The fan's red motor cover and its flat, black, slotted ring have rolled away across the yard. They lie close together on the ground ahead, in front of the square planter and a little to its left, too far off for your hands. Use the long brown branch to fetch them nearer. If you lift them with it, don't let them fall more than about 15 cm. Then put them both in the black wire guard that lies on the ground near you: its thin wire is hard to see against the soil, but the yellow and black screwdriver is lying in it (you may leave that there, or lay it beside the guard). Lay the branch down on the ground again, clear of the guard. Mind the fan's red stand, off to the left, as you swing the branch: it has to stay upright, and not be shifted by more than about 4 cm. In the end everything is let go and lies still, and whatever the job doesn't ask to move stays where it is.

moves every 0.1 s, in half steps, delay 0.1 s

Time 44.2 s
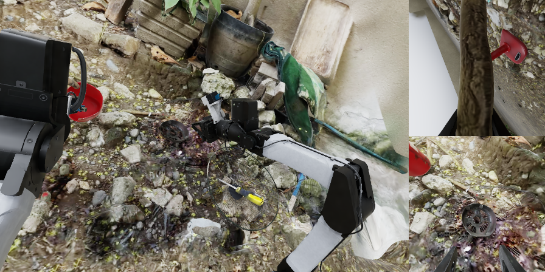C545 R543648392449561560573494568052 L438584319423535553502585447034

R473552516485520477500 L518470465507492488490
R468560510484518475500 L522484479510490480490
R467566508482520473500 L525498492511486474490
R473556507485518477500 L525508500506488477490
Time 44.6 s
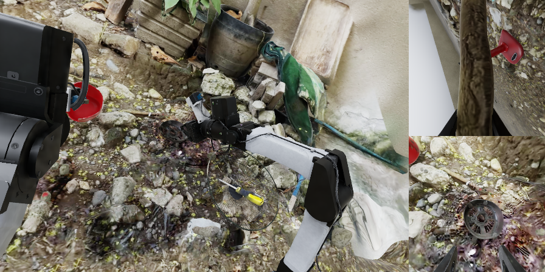C545 R535655395459570559576490564052 L440579314423537552512588454034

R472560503484518475500 L530522510505486472490
R479560501482520474500 L530528510505484472490
R478556506484520475500 L530526510505484472490
R492546500487516480500 L521520506503486480490
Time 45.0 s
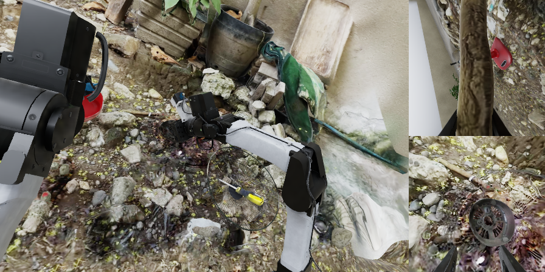C545 R527662396469576557578487561052 L445581317426545550527588460034

R502546494489514480500 L518518501502488484490
R505540497490512483500 L519514499502490486490
R498534501492512483500 L522514502501492488490
R494534498491510485500 L521514506499492489490
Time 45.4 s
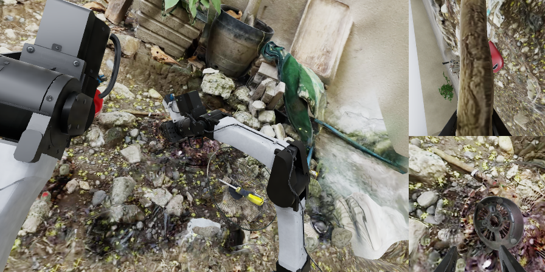C545 R525667397476580554580484558052 L447582317428549548536587465034

R497532495491510485500 L517516505498494491490
R502530494491508485500 L515516504496494491490
R503530497493508486500 L514514502496496493490
R503530497493508486500 L516512502496496493490
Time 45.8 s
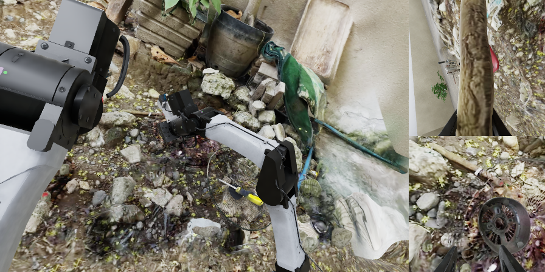C545 R522669397480582553580483558052 L449583318428552547542586469034

R503528497493508488500 L515514504496498493490
R507524496494508490500 L514514502493498496490
R512520495496506491500 L510512501492500498490
R514516495496506491500 L508512500490500499490
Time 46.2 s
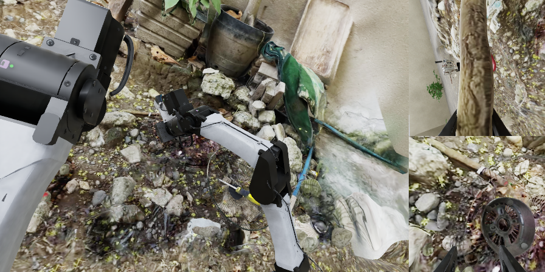C545 R521671397482584552580482557052 L450583319429553547545585472034

R511516497498506491500 L506510500491502502490
R511514499498506493500 L506510500491502502490
R509516498498504493500 L506510502491502502490
R509516498498504493500 L506510502491502502490
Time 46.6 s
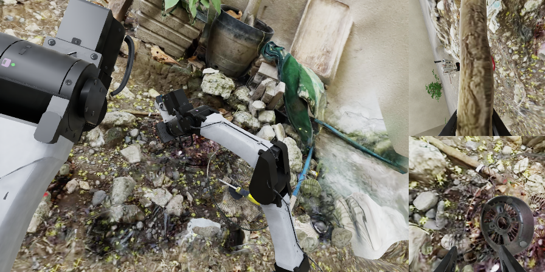C545 R521671396483584551580482557052 L450583319430554547545584471034

R509516498498504493500 L506510500491502502490
R509514498500504494500 L506510500491502502490
R509514498500504494500 L506510500491502502490
R509514498500504494500 L506510502491502502490
R509514498500504494500 L506510502491502502490
R507514498500504494500 L506510502491502502490
R507514498497504495500 L506508502491502502490
R507514498 L506508502491502502490
R506512500 L504508501491500502490
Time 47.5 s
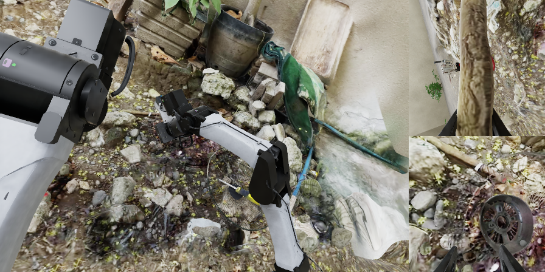C545 R522672396485584551581481556052 L451583319430554547545584471034

R504508501 L504508501493500502490
R504504501 L504506501493500502490
R504504501 L504506499493502502490
R504504501 L504506499493500502490
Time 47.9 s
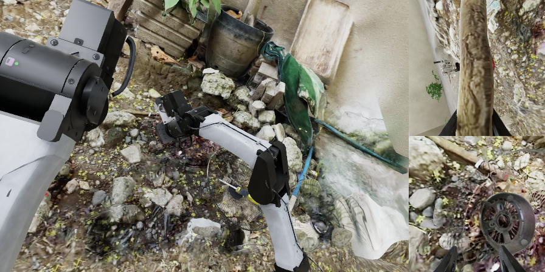C545 R522672396485585551581481556052 L451583319430554546545584470034

R503522513 L504506499493500502490
R502540525 L502506499493500502490
R501552535 L502506499493500502490
R498552537 L502506501493500502490
R501538533 L502506501493500502490
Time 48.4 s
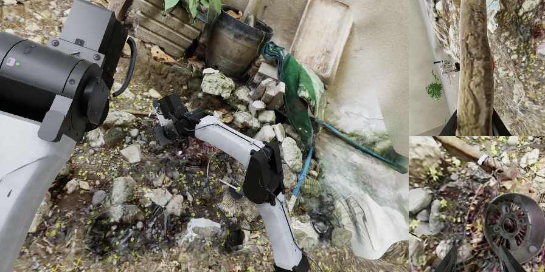C545 R521680398487586550581480556052 L451584319430554546545584470034

R501522533 L502506501493500502490
R498512531 L502504501493500502490
R495510528 L502504501493500502490
R496512524 L502504499493500502490
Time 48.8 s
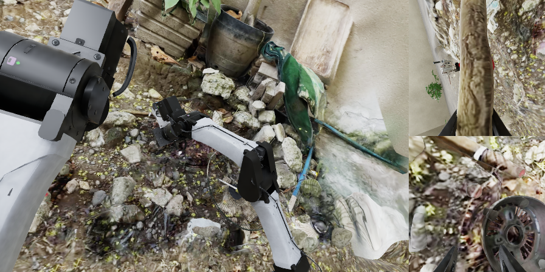C545 R521683401487585550581480555052 L451584319430554546545584470034

R499516520 L501504498
R500514516 L501502496
R502520517
R502526515
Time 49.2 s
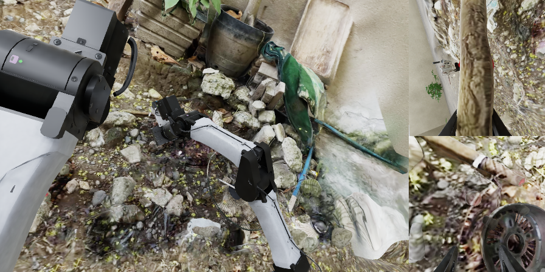C545 R520683403486585552582480554052 L451584319430555546545584469034

R503526513
R506526510
R507526506
R509526505497498497460
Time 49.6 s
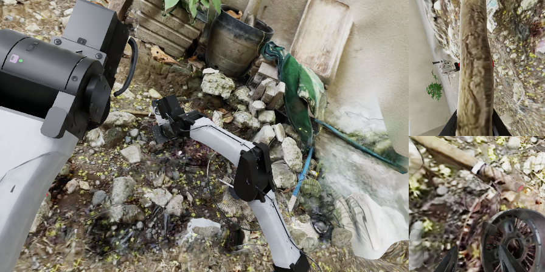C545 R519683404485584553582480554052 L451584319430555545545583468034

R510526503497498497460
R510524503497498497468
R506522502497498497486
R506522502496498499487
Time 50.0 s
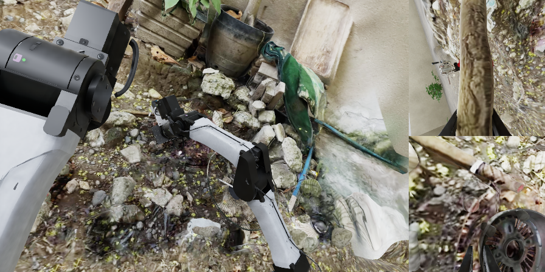C545 R520684405486584553582480554015 L451584319430556545545583467034

R506522500496498499487
R506522500496498499487
R506522502
R506522500
R506522500
R506522500
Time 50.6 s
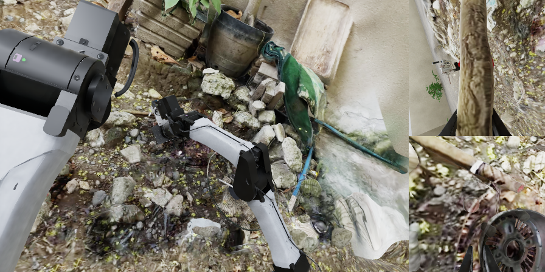C545 R520684405486584553582480554015 L451584319429555544545583467034

R506522500
R506522500
R506522500
R506522500
R506522500
R506522500
R506522500
R506522500
R508520500
R506516500
R506510500
R506504500
R504500499
R505482497
R506464493
R509438490
R510412486
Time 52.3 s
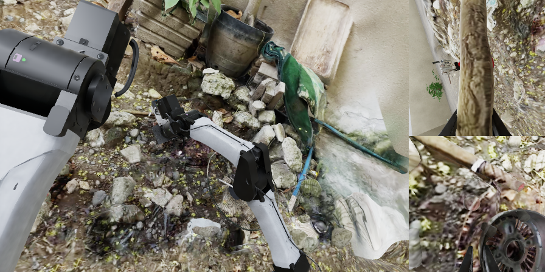C545 R520683404487585551581480555015 L451584319429555544545583467034

R522392479
R534374472
R539366471505500505490
R545364471507500506490 L520520510505498491490
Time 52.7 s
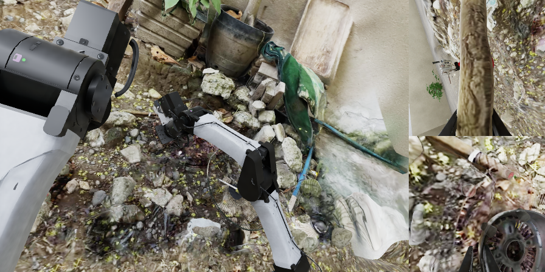C545 R524675399489587548581480555015 L451584319429555544545583467034

R551376472507500506490 L540542519507496483490
R559392464 L557562528507496475490
R544414474 L544560522501496480490
R547418473507498504490 L544572522498494477490
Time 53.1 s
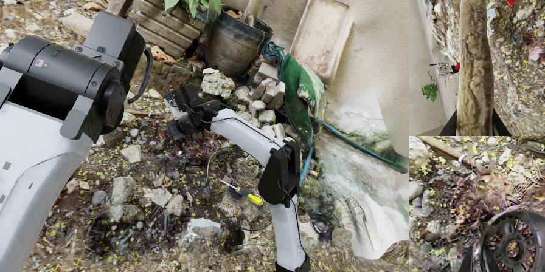C545 R532663395488586549581480554015 L458588322433557547551582473034

R552422468507498504490 L550576524499492473490
R565420459507498504490 L562582525502492469490
R543416478511498507490 L549570517498496475490
R543418480516498510490 L551572518499496473490
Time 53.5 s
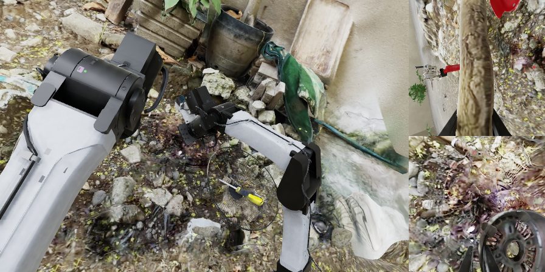C545 R541658389490587548581479555015 L465596325438563547560577477034

R550432476518498511490 L553572520501494471490
R568444462514498508490 L563578527504492468490
R546440481516498509490 L552566522501494473490
R543438487520498511490 L554570523501496471490
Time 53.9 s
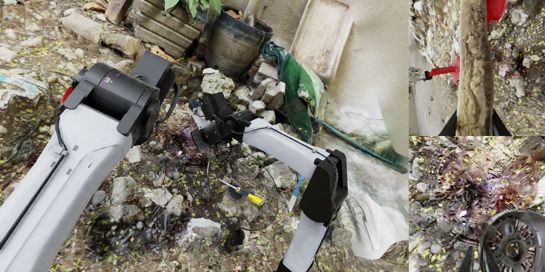C545 R551655383490586550581478554015 L473604328444568547569570481034

R548448482522496512490 L554572521501494471490
R569460465520498510490 L562580523504494468490
R551454480520498510490 L551566518501496473490
R545448485524498513490 L553570518501498473490
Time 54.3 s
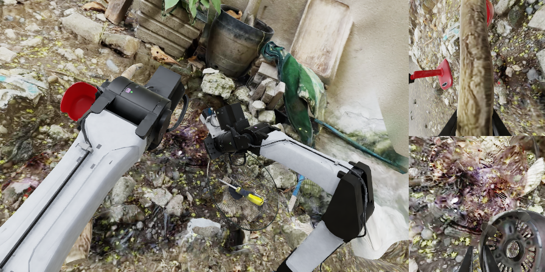C545 R561655377489583554582477553014 L480612332450572548577562486034

R546452483524496513490 L553574518501498471490
R566462468522496510490 L561582520502496469490
R549458480520498510490 L552568516501498473490
R541458486520496510490 L553568518503500474490
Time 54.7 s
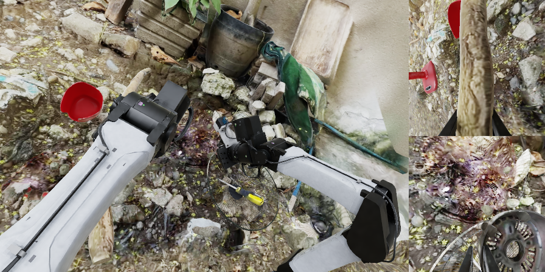C545 R571654372487580559582476551014 L487621334457576549583554489034

R540466488520496510490 L555574519503500472490
R556480476518496509490 L561584520504500468490
R542476482517496507490 L552566514501502473490
R527480493516496509490 L554568516503502472490
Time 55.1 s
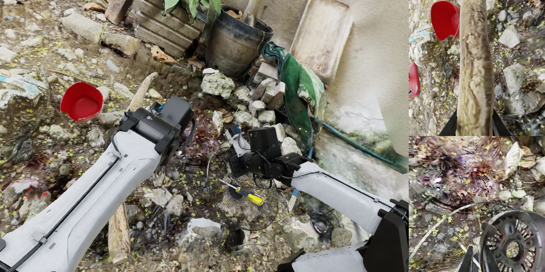C545 R580655368486577562583475550014 L493630337464579550589546492034

R518488501516494509490 L557572519505502472490
R526506495515496506490 L563584521506502469490
R521496497513496506490 L552568514503504474490
R514496504515496506490 L556570517503506472490
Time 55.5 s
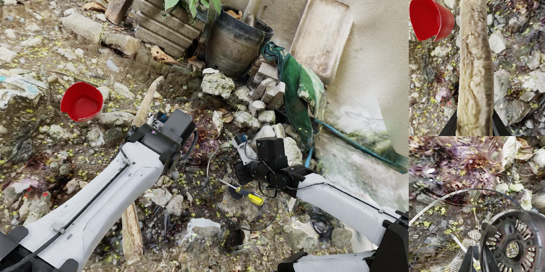C545 R585660365486577563583475550014 L500640339471580553593537495034

R510498511516496509490 L559570520506506470490
R514514508515496506490 L564580523509506467490
R508504508513496506490 L557568517505506472490
R498484514515496506490 L559568518506506470490
